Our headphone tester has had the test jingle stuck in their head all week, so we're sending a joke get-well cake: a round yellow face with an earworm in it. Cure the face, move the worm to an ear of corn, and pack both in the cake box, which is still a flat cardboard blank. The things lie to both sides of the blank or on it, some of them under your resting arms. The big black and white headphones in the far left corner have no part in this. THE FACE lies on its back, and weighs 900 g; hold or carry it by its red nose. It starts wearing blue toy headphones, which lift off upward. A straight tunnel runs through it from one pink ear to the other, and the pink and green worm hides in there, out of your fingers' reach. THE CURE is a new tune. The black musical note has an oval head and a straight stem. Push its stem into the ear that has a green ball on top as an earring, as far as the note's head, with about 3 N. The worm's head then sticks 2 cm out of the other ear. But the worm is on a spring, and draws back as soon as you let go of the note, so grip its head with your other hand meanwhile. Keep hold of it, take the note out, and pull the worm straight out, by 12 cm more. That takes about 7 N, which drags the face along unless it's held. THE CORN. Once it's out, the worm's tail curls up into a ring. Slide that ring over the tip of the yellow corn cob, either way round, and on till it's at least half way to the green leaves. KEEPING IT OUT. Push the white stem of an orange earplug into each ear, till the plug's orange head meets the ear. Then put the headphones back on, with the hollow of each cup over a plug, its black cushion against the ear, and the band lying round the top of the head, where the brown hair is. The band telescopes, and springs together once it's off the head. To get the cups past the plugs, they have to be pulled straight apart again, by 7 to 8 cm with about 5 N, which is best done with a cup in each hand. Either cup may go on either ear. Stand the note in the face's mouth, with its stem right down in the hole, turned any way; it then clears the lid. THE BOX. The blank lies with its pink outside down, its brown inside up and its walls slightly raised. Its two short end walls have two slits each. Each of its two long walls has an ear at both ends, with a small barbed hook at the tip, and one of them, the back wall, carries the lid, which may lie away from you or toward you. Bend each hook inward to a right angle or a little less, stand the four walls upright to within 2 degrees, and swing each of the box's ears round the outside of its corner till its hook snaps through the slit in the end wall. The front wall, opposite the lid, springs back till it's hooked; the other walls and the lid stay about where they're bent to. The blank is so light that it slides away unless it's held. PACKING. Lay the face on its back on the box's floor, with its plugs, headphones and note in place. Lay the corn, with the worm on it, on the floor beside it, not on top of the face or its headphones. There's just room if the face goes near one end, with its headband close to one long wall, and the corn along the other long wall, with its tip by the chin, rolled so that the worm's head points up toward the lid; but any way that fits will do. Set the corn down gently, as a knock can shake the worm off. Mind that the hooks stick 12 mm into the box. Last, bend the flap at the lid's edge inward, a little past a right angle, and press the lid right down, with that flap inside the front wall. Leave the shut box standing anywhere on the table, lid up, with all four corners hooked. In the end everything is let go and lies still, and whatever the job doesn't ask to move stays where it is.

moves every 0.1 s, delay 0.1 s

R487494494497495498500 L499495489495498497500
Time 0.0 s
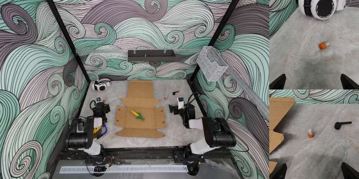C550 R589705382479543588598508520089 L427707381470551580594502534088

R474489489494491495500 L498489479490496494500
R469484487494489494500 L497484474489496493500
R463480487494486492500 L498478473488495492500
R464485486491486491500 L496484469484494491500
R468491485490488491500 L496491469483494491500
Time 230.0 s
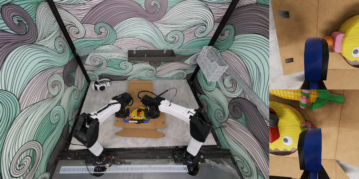C550 R532703347491599511599509495011 L480703351500599512600499502010

R523499499500497490490 L497501499
R523499499500497490490 L497501499
R523499499500496490490 L497501499
R522499499500496490490 L497501499
R522499499500497490490 L497501499
R522499498500497490490 L498501499
R522499499500497491490 L498501499
R521499499500496491490 L498501499
R521499499500496491490 L498501499
R521498499500497491490 L498501499
R521498498500497491490 L498501498
R521498499500497491490 L498501499
R521498498500497491490 L498501499
R520498498500497491490 L499501498
R520498499500497491490 L499501498
R520498499500497491490 L499501498
R520498499500497491490 L499501499
R520498499500497491490 L499501499
R520498499500497491490
R518498499500497492490
R515498499500497493490
R510498499500497495490
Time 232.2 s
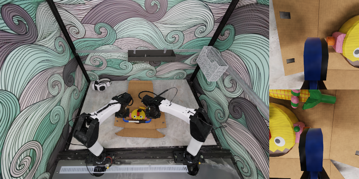C550 R536703347496599510600505495011 L479703351499599513600500501010

R509498499501497496490
R509498499501497496490
R509498499500497496490
R511498500500497496490 L502501501
R513498501500497496490 L505501503
R514499502500497496490 L507502505
R515501503500497496490 L508503506
R513505501500497496490 L507507505
R512509500500497496490 L506510504
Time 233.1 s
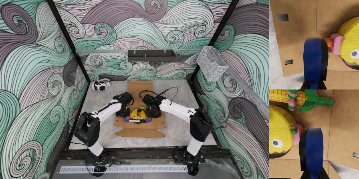C550 R537703349496599510600504495011 L481703352500599513600500501010

R510512499500497496490 L504512503
R509512499501497496490 L503513502
R508512498501497496490 L502513501
R508512498500497496490 L501513500
R508512498500497496490 L501513500
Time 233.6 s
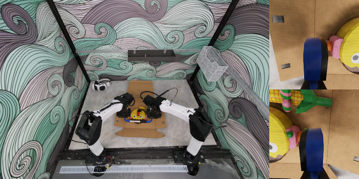C550 R538706349496599511600505495011 L482706352499599513600501500010

R507512498500497496490 L501513500
R507511498500497496490 L501512500
R507509498499497496490 L501510500
R507507498499497496490 L500508500
R507506498499497496490 L500508500
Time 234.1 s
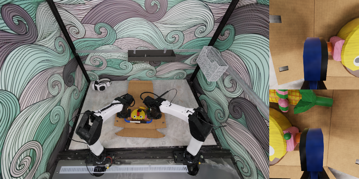C550 R538708349496599511600505495010 L482708353499599513600501500010

R507506498499497496490 L500507500
R507506498499497496490 L500507500
R507506497499497496490 L500507500
R507506497499497496490 L500507500
R507506497499497496490 L500507499
R507506497499497496490 L500507499
R507506497499497496490 L500507499
R507506497499497496490 L500507500
R507506497499497496490 L500507499
R507506497499497496490 L500507500
R507506497499497496490 L500507500
R507506497499497496490 L500507499
R507506497499497496490 L500507499
R507506497499497496490 L500507500
R506510497499497496490 L500511500
R505513496499497496490 L501514500
R505517496499497496490 L501519500
R505520496499497496490 L501521499
R505520496499497496490 L500522499
R505519496499497496490 L500520499
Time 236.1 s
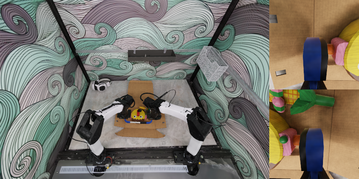C550 R538712349496599512600505495011 L482711353499599514600501500010

R505516496499497496490 L500518499
R505515496499497496490 L501517499
R505515496499497496490 L500516500
R505515496499497496490 L500517499
R505514496499497496490 L500515499
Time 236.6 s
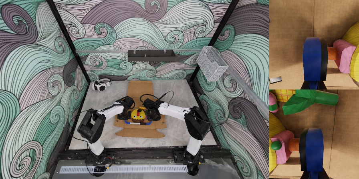C550 R538716349496599512600504495011 L482716353499599514600501500010

R505511496499497496490 L500512499
R505508496499497496490 L500510499
R505507496499497496490 L500509499
R505507496499497496490 L500508499
R505507495499497496490 L500508499
R505507495498497497490 L500508499
R505507496499497497490 L500508499
R505506495499497497490 L500508499
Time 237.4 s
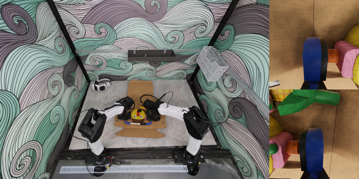C550 R538717349496599512600504495010 L482717353499599514600501500010

R505506495498497496490 L500508499
R505506495498497496490 L500508498
R505506495498497496490 L500508498
R505505495498497496490 L500507498
R505505495498497496490 L500507498
R505505495498498496490 L500507498
R505505495498498496490 L500507499
R505505495498498496490 L500507498
R505505495498498496490 L500507499
R505505495498498496490 L500507499
R505504495498498496490 L500507499
R505504495498498497490 L500507499
R505504495498498496490 L500507499
R504504494498498497490 L500507496
R504505493498498496490 L500507494
R504506492498498497490 L500509494
R503507492498498497490 L500510493
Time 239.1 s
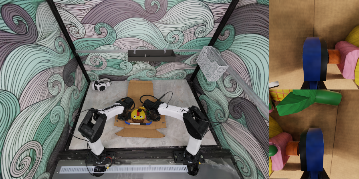C550 R538718349497599512600504496010 L482718353499599514600501500010

R504507493498498497490 L500509495
R503505494499498497490 L500507496
R503504494499498497490 L500506496
R503504495499498497490 L500506497
R503504495499498497490 L500505497
R503504495499498498490 L500505497
R503504495499498498490 L500505497
R503504495499498498490 L500505497
R503504494498498497490 L500505497
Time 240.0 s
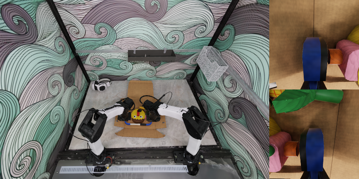C550 R538719349497599512600503496010 L482719352499599513600501501010

R503504494498498497490 L500505496
R503503494498498497490 L500505496
R503503495498498498490 L500505497
R503503494498498498490 L500505497
R503503494498498497490 L500505497
R503503494498498497490 L500505497
R503503495498498498490 L500505497
R503503494498498498490 L500505497
R500503495498498498490 L503505497
R496502496498498498490 L506504496
R492502496498498498490 L508503496
R490501497499499498490 L511503497
R490500499 L511503498
R490499500 L512502499
R489499500 L513501499
